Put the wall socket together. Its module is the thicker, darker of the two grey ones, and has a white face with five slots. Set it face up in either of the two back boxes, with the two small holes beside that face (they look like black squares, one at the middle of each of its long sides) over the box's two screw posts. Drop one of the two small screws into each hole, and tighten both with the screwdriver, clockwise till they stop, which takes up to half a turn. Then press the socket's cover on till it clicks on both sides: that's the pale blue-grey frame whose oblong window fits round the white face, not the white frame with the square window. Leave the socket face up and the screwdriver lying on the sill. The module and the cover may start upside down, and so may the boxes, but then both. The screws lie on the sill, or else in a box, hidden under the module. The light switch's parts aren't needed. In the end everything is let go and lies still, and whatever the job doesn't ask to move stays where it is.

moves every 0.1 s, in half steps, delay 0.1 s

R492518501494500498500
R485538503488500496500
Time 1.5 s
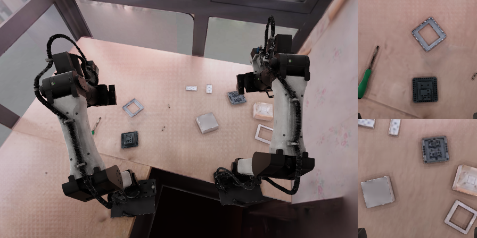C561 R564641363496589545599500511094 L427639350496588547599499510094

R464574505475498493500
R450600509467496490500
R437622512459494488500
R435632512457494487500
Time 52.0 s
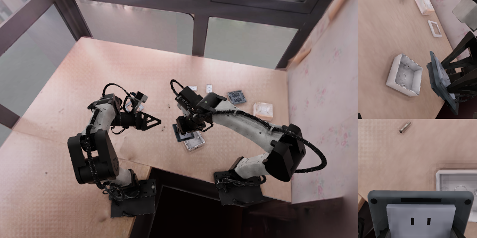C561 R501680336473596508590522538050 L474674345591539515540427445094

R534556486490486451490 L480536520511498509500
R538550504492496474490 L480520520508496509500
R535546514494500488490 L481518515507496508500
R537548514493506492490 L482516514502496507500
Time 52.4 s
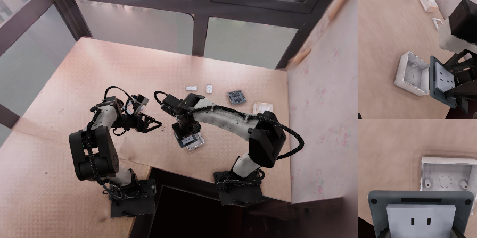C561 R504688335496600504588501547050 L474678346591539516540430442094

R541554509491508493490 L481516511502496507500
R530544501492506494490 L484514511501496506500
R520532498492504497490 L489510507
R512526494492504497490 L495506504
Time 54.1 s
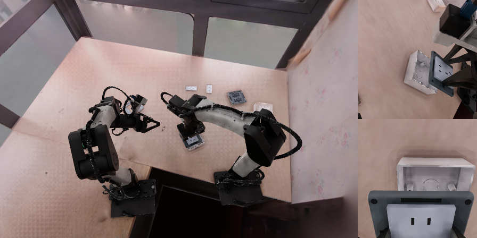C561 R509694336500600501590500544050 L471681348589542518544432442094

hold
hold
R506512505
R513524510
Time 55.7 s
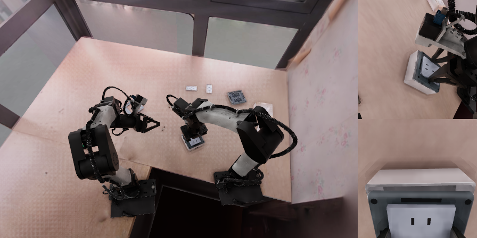C561 R512704338500600500591500541050 L471681348589542518544432442094

R499502504503494500490
R500502503501494498490
R500502503501494498490
R498492499501494498490
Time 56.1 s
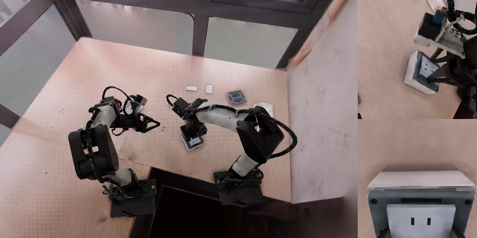C561 R512704339500600501591500542050 L471681348589542518544432442094

R495484496
R494478495
R492470494
R497476498
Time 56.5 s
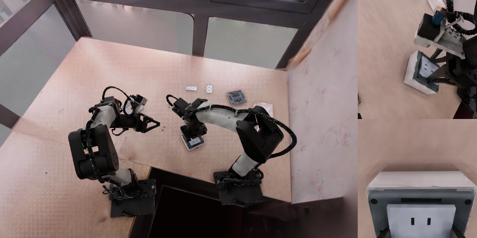C561 R512704338500600500590500543050 L471681348589542518544432442094

R499482502
R504488505
R504490505
R502496504
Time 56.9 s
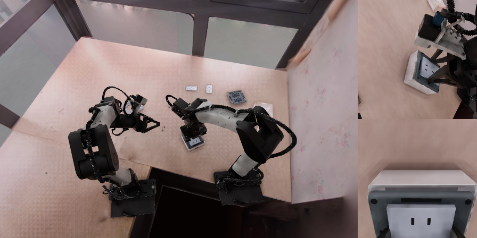C561 R512704338500600500590500543050 L471681348589542518544432442094

R504502505
R504502505
R502500504
R502500504
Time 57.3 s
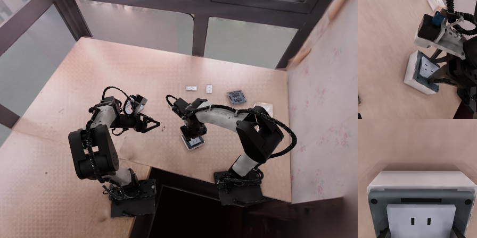C561 R512704339500600501590500544050 L471681348589542518544432442094

R502498504
R502498504
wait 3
R500492500
R497484498
R494478495
R493472492
R497476498
R499482502
R502490504
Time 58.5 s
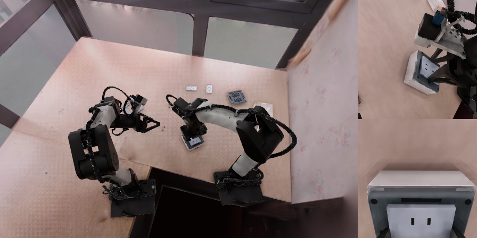C561 R512704339500600500590500544050 L471681348589542518544432442094

R502490504
R502496504
R502502504
R502502504
R502502504
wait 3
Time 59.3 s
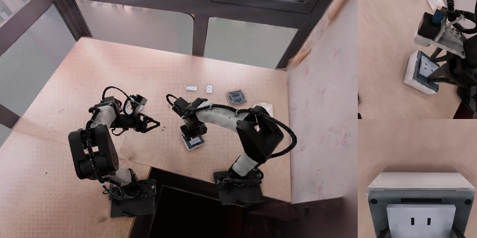C561 R512704339500600501590500544050 L471681348589542518544432442094

hold
hold
hold
R500500500500500500514
R500500500500500500514
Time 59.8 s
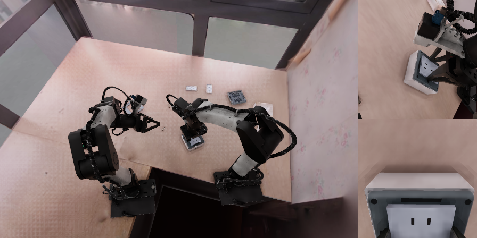C561 R512704339500600501590499544050 L471681348589542518544432442094

R500500500500500500513
hold
R495480506508500509500
R491462511516500515500
R471448541536500525500
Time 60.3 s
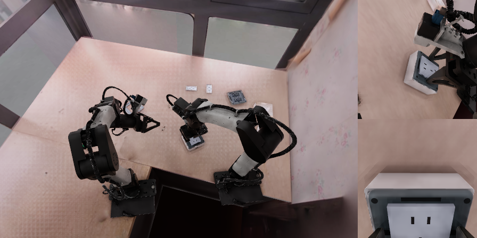C561 R512704339500600502590499544063 L471680348589542518544432442094

R450440568553500533500
R422454607567502537500
R402466636577506537500
R389472649582508538460
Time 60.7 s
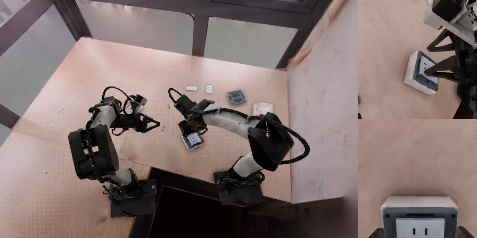C561 R508699348488596524590501543063 L471680348589542518544432442094

R383474654583510539460
R387478648578514540470
R391474643576516542490
R403478622565514538495
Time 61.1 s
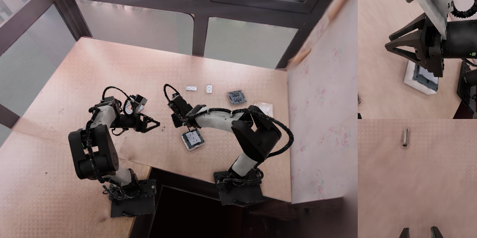C561 R495702368479581555592498539016 L471680348589542518544432442094

R414482601554510532500
R440494565535506520500
R456506537520502510500
R463490522513500510500
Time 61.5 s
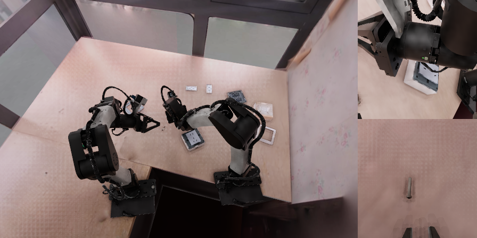C561 R488709380478569569594497533014 L471680348589542518544432442094

R464478517513498510500
R464466517513498513500
R464466517513498513500
R465468516511498511500
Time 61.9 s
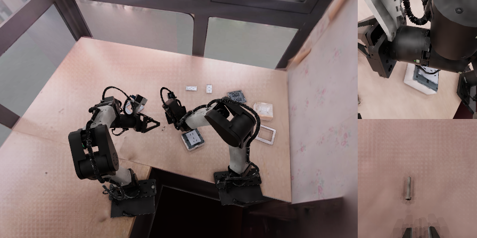C561 R488710381478568570594497533014 L471680348589542518544432442094

R466468514511498511500
R472472514510498510500
R481480511507500508500
R492490507
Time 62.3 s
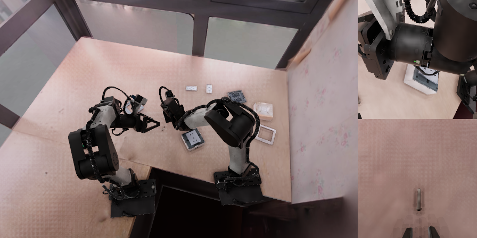C561 R484707382474564572594500534014 L471680348589542518544432442094

R498496503
hold
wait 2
R500508510
R500516520
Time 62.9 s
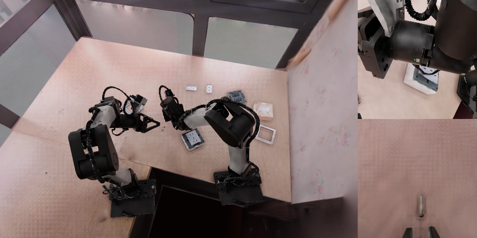C561 R483706383474563573594500534014 L471680348589542518544432442094

R501514518
R500514520
R502508524500500500500
R500508526
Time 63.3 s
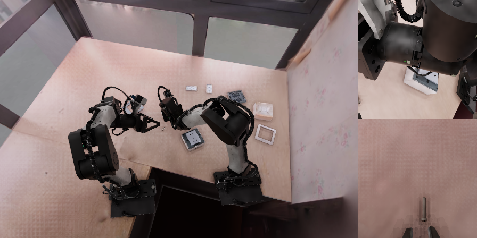C561 R482709384474564573594499534014 L471680348589542518544432442094

R501510521
R502512517
R502512514
R502514514
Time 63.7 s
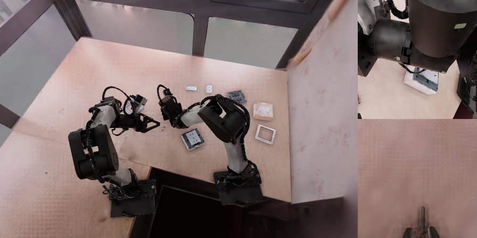C561 R482711387475564573594499533014 L471680348589542518544432442094

R501514511
R501510511
R501506508
R501502508
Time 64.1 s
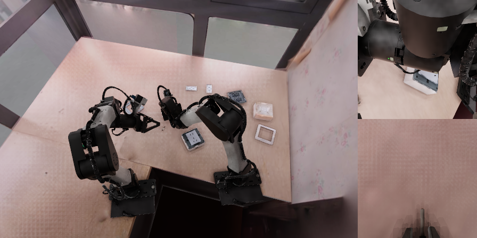C561 R482713388476564573595499533014 L471680348589542518544432442094

R502500507
R504502505
R504502505
R504502505
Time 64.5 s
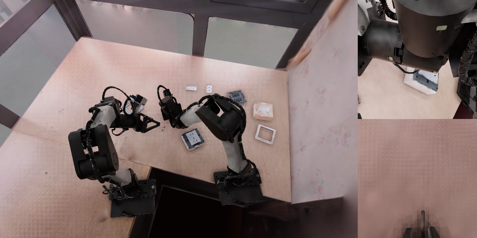C561 R481712388476563573595499533014 L471680348589542518544432442094

R502502504
hold
R497502498
hold
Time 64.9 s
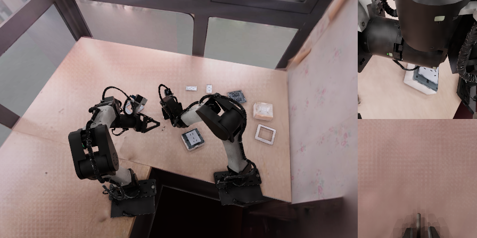C561 R482713389475564573594499533014 L471680348589542518544432442094

hold
R500500500500502500486
R501500498500502500485
R501500498500502500495
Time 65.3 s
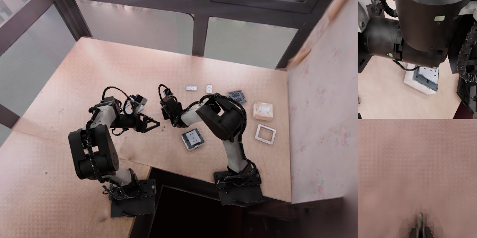C561 R482713389474564572594500534005 L471680348589542518544432442094

R500500500500502500495
R500500500500502500495
hold
R507488491492502497495 L494486482518508509500
R515476484488502493495 L488472463536516518500
R535472459468508493495 L479446436567526534500
R553464435451512495495 L472426412592534548500
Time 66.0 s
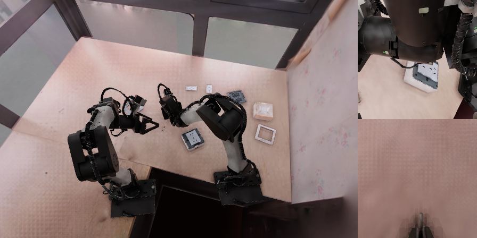C561 R483712388476568570594499533005 L470677344588543520544442432094

R582454404426526501495 L477426393602542561500
R606454380402538505495 L482436382603544570500
R621454361386552510495 L497456409585544561500
R626456345376560513495 L505470441570542550500
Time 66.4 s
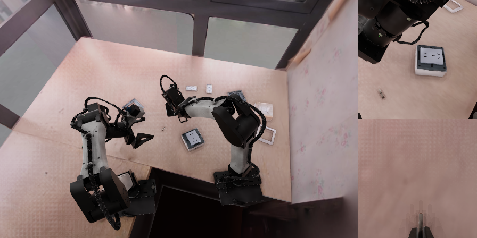C561 R491704381480583551597510521005 L467665331580551532542492410094

R623456335371568516495 L511488499542538528500
R617448330368572519495 L515494539524532511500
R612438333369580522495 L532514583502530494500
R606428337371584526495 L546530617491528483500
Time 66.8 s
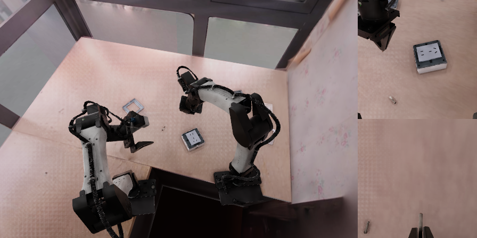C561 R510697367479598504594522473005 L470663330581553525523511403094

R594428353384582526495 L577554626480528477500
R582430369394578526495 L600568623476526476500
R548450393423558521495 L617578594476526479500
R521472408444542517495 L621586576474524482500
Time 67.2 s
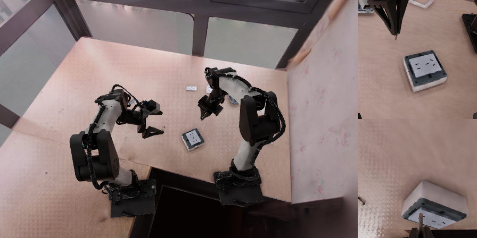C561 R526692356461589475571511431005 L484678345589545497504485401094

R493496414460524509495 L601574546480520487500
R477510416469512507495 L581558530485516491500
R475510425476506504495 L548524522498508493500
R474508432479502504495 L527504524505504494500
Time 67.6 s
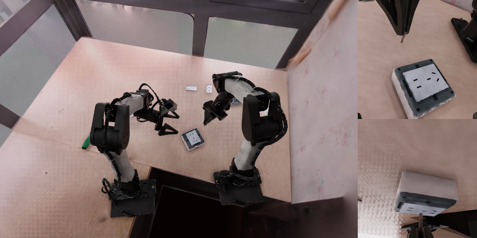C561 R525695349458585468566505425005 L497691348590539480493468405094

R483496444484504505495 L514492521510500497500
R491488453485504503495 L512490520510500497500
R495484458485506503495 L511494516510502497500
R496482456485504503495 L512494514510502497500
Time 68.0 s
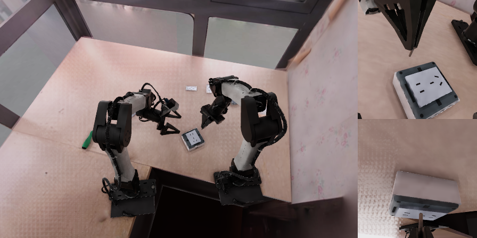C561 R524697348457584467566504425005 L498690349590539481493469405094

R496482456485504503495 L510494513507502498500
R497482455485504503495 L507498508
R496484459486504502495 L505500504
R499488466484502501495 L502502501
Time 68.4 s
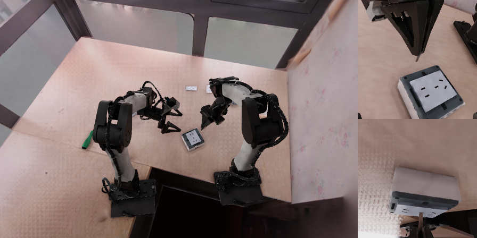C561 R523696346455583468565505424005 L499689351591538482492473404094

R501492473486500499495
R503496480488500499495
R504498488494500498495
R503500492
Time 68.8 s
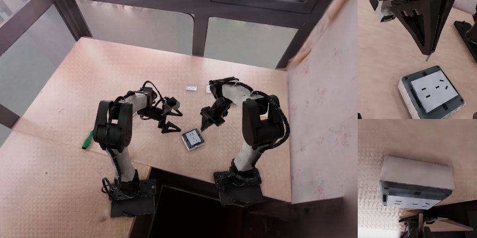C561 R523695343455581463565501424005 L499690351591538482492472404094

R502502497
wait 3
R495512504
R488522506
R488522509
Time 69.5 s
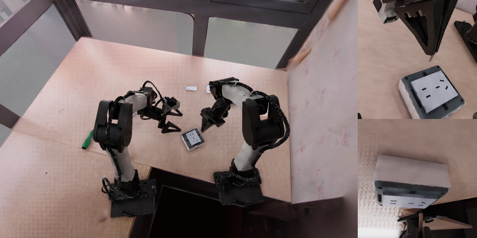C561 R523695341456581461565499424005 L499690351591538482492472404094

R487528513
R488532516
R486534515
R486534517
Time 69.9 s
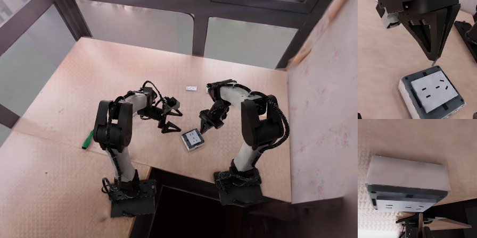C561 R522697340457581461565498424005 L499690351591538482492472404094

R488534519
R489530517
R491530518
R491530518
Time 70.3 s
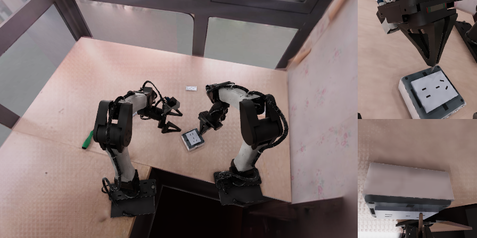C561 R521699340457581461565498424005 L499690351591538482492472404094

R492526517
R492522517
R492518517
R492516517
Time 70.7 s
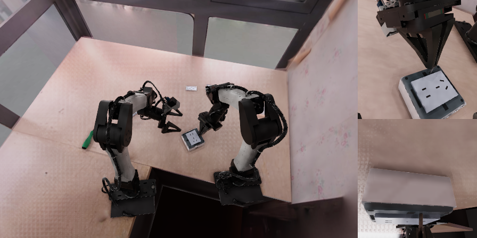C561 R521701340457582462565499424005 L499690351591538482492472404094

R493516515
R493516515
R495514514
R495508509
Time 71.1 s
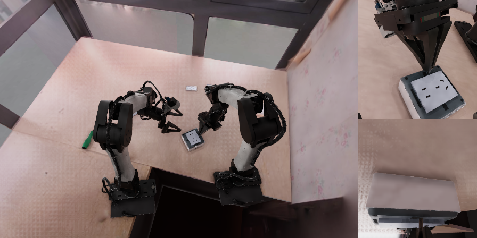C561 R521702341456581462565499424005 L499690351591538482492472404094

R498506509
R499506507
R502506507
R502506507
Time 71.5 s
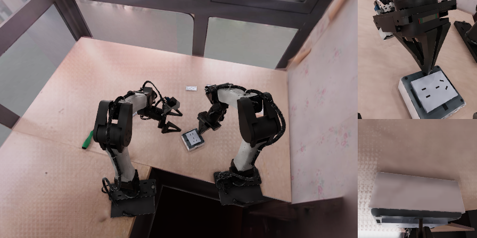C561 R520702341455581462564500423005 L499690351591538482492472404094

R502506507
R502506507
R502506507
R501504506
R501504506
R501504506
R502504504
R502504504
R503504502
R503504502
R503504502
R503504502
R503504502
R503504502
R503504502
R503504502
R502500501
R502494501
R504494505
R507494513
R506496515
R505496514
R504496511
R504496511
R504496511
R504496511
R505496509
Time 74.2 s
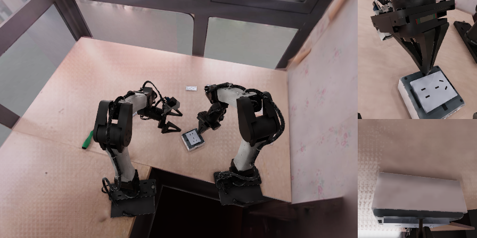C561 R520702342455580462564500423005 L499690351591538482492472404094

R505496506
R505496504
R504496501
R504496498
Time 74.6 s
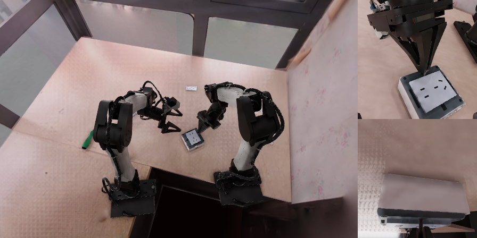C561 R520703343456582463565501424005 L499690351591538482492472404094

R502494497
R499492494
R498492493
R498492493
